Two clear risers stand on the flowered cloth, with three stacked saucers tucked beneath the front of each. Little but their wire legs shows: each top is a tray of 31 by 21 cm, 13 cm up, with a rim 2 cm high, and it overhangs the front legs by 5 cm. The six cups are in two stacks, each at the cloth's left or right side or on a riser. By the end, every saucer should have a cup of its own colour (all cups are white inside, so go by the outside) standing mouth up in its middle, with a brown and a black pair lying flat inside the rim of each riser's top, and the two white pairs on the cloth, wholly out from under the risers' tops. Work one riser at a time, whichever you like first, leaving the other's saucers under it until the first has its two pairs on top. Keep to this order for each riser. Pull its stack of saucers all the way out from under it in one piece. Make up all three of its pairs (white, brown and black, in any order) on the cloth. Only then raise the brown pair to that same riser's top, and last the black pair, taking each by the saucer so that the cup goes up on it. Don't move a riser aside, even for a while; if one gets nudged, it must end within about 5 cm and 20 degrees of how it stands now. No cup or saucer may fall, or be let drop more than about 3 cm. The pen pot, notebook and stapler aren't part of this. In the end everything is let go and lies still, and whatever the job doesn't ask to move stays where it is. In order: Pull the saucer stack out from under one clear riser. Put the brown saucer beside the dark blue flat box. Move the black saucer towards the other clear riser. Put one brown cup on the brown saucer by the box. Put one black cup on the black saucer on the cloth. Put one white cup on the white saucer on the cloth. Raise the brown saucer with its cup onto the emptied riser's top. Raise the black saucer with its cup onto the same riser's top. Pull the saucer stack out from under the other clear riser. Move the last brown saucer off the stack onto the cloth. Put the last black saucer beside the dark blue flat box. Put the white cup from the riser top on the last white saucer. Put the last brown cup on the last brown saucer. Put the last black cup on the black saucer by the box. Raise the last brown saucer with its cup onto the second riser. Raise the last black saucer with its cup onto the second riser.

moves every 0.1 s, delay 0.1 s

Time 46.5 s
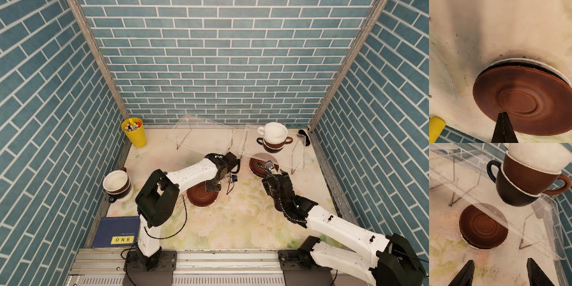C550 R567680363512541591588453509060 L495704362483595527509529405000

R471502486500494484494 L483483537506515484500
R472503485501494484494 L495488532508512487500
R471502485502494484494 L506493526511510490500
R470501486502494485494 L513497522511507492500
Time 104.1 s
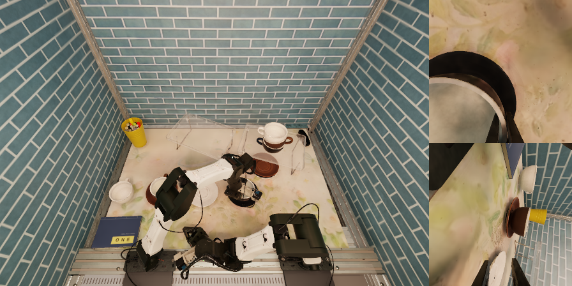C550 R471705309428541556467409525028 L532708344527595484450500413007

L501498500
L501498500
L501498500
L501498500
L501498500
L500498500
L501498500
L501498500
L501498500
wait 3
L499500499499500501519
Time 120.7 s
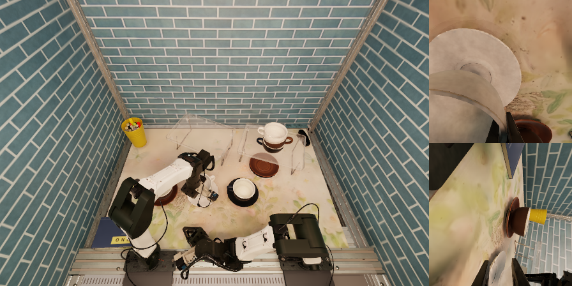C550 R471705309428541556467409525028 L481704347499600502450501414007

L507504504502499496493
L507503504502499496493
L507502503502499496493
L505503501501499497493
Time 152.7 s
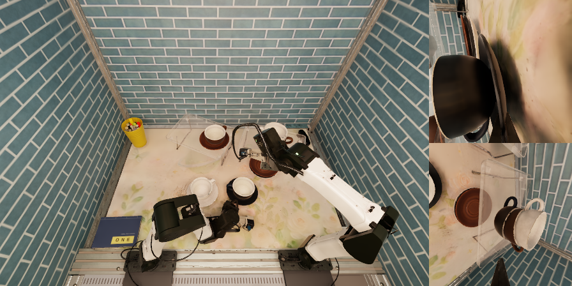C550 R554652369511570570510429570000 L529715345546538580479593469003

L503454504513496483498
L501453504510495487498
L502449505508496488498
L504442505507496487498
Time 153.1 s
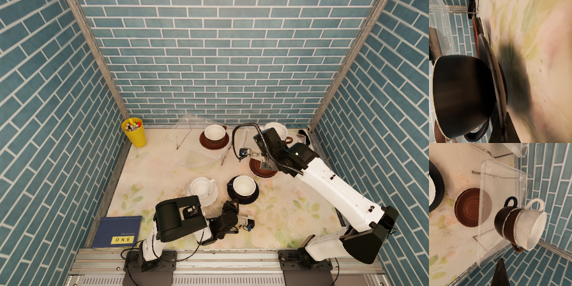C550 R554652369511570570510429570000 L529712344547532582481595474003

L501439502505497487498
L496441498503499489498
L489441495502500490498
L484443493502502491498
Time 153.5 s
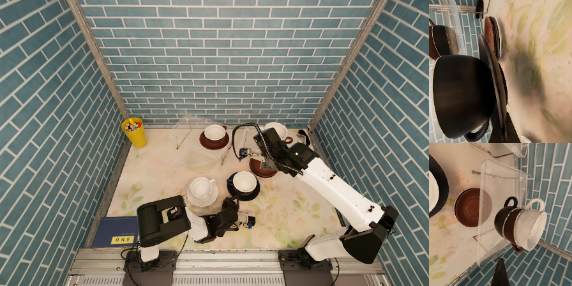C550 R554652369511570570510429570000 L528701344548531582482595475003

L480447493501503493498
L478450495501503494498
L474451501501502495498
L472452505502501496498
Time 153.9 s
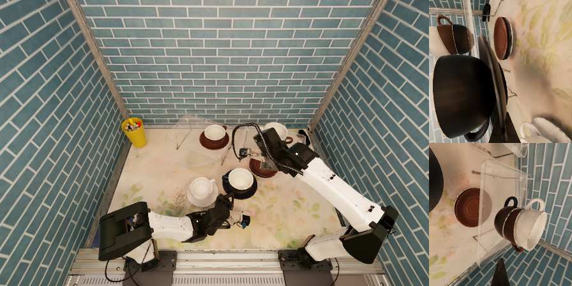C550 R554652369511570570510429570000 L521689341551533579481594473003

L469453511502499496498
L469453515502498497498
L481462512503499496498
L496467508504500494498
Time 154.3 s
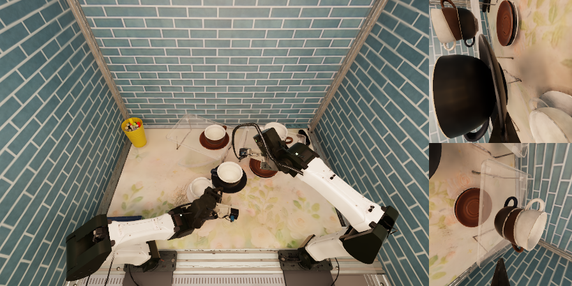C550 R554652369511570570510429570000 L508681344548537579479593469003

L509467504506502492498
L514463504507502489498
L515458506509501487498
L515455508510500485498
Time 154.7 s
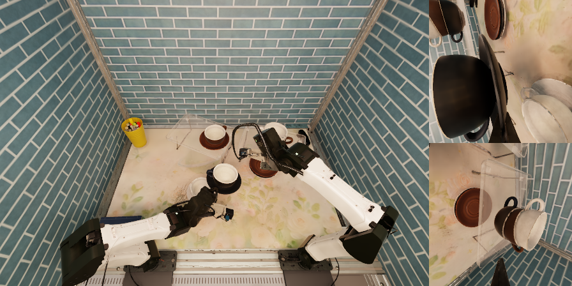C550 R554652369511570570510429570000 L505684344546544577472590465003

L514456508510500485498
L512463506509500486498
L509471505507499488498
L506477504506499491498
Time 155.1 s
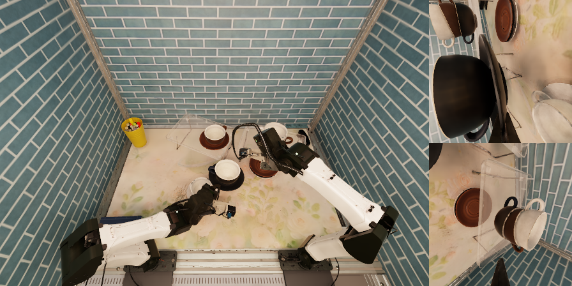C550 R554652369511570570510429570000 L508678345549538579477592469003

L504482504505499493498
L502486504504499494498
L501490503503499496498
L500494502502499497498
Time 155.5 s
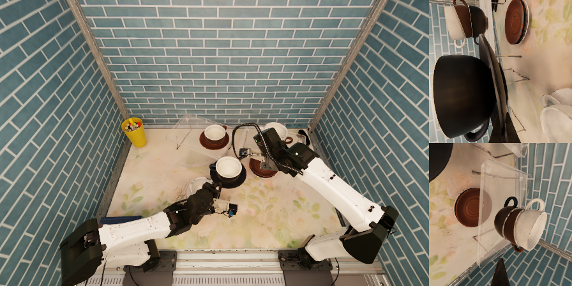C550 R554652369511570570510429570000 L509673345551532580483595473003

L499498501
hold
L499503499
L499504499
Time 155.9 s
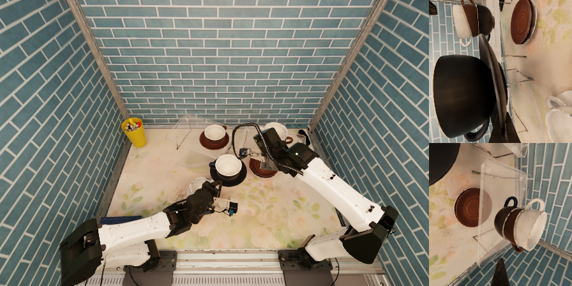C550 R554652369511570570510429570000 L509672346551530581485596474003

L499504499
L489498509498499503498
L480491518496498504498
L480491518496498505498
L478482522497497504498
L479478523496498504498
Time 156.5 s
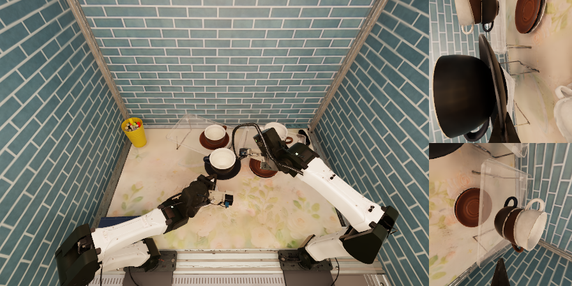C550 R554652369511570570510429570000 L503667352545530584487595474003

L477477529496498504498
L474475535496497503498
L478482535497498503498
L485493534496499503498
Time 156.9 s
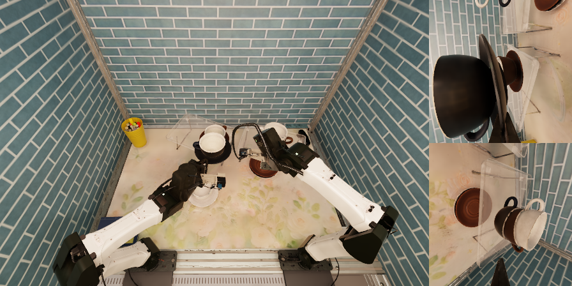C550 R554652369511570570510429570000 L491653365537527589491596475003

L492504529494501504498
L494511529493502504498
L492509532494502503498
L492506530495502502498
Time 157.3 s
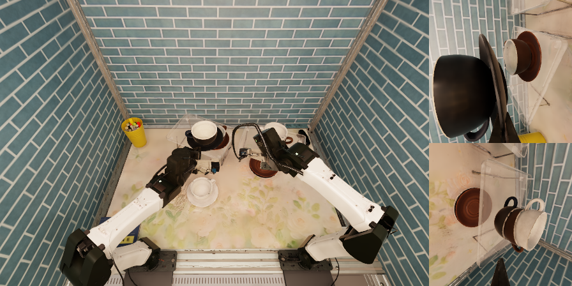C550 R554652369511570570510429570000 L487652374532529590491596473003

L490503533496502502498
L489502534497502501498
L492502531497503501498
L490504532497504501498
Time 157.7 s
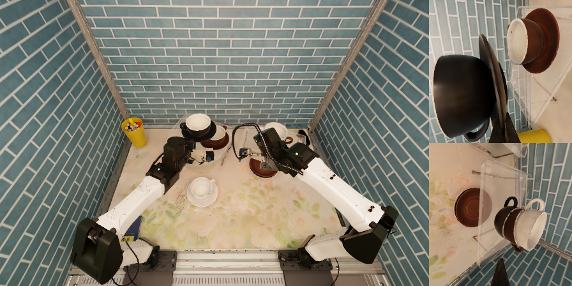C550 R554652369511570570510429570000 L480651386527531591491595471003

L490503534497504501498
L491502531497505500498
L490503533498505500498
L489506533498507500498
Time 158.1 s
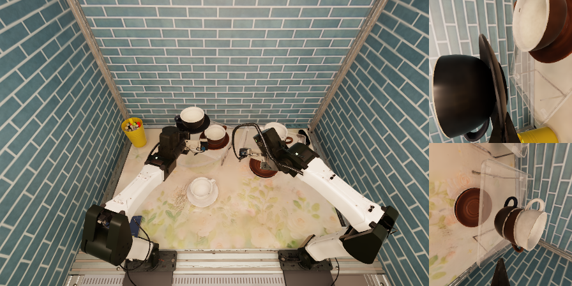C550 R554652369511570570510429570000 L473651397524532592490595469003

L492507531498507500498
L493514533498509500498
L495517534499511500498
L499516531500512499498
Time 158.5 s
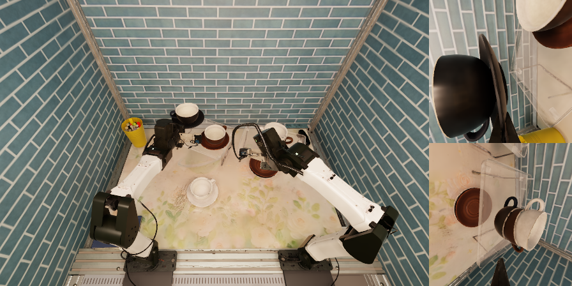C550 R554652369511570570510429570000 L466654408524535591489594467003

L502521529500513499498
L505523525501514499498
L508523524501515498498
L510515517502513498498
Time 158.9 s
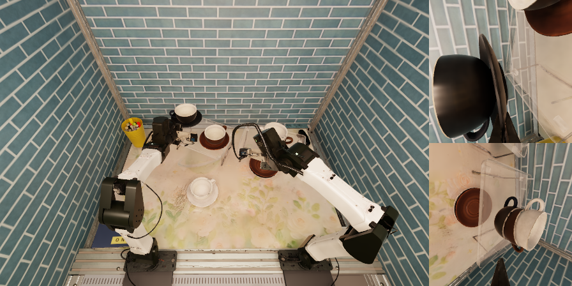C550 R554652369511570570510429570000 L463662416528537589487593466003

L511513513502512498498
L512510510502512498498
L513509510503512497498
L511511509501511497498
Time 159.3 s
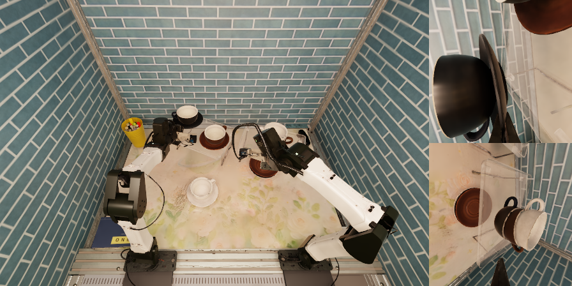C550 R554652369511570570510429570000 L463667420534536587484593467003

L510512507500510497498
L509511506500510498498
L509510506500509498498
L509510505500509498498
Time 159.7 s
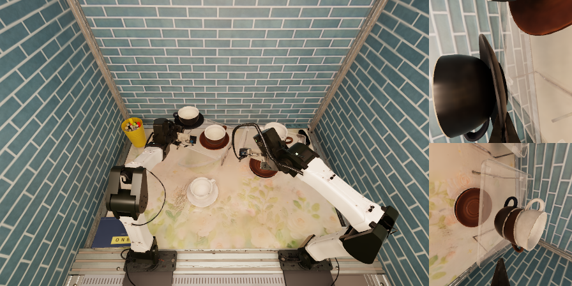C550 R554652369511570570510429570000 L463671422536536586483593468003

L509510505500509497498
L509509504500509497498
L509507503500508497498
L509505501499507498498
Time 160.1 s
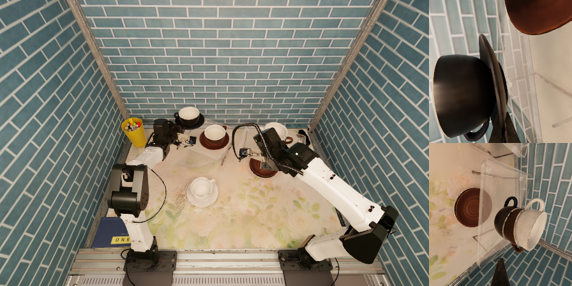C550 R554652369511570570510429570000 L463673423538536585483593468003

L509504501499507498498
L509503500499507498498
L509505500499507497498
L508506499498506498498
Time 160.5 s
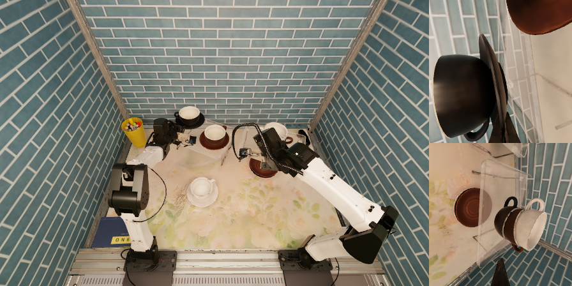C550 R554652369511570570510429570000 L464672424540535585483594470003

L506507498498505498498
L503504498499503499498
L501501499
hold
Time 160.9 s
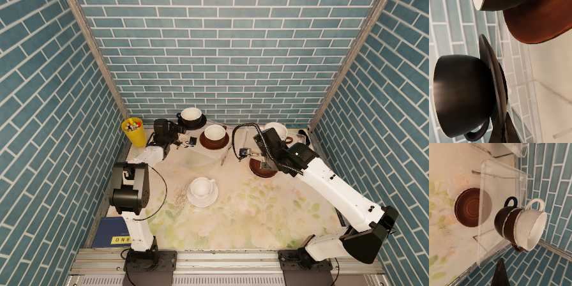C550 R554652369511570570510429570000 L466673423544535583483594469003

hold
hold
hold
L497507501498498503498
L495514502497496506498
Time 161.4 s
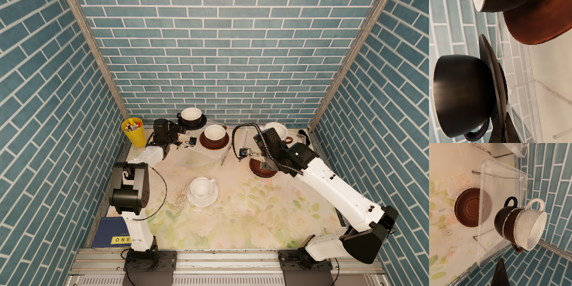C550 R554652369511570570510429570000 L465673423544535583483594469003

L495519503496495507498
L496523503495494507498
L498528501495496505498
L499530498495497503498
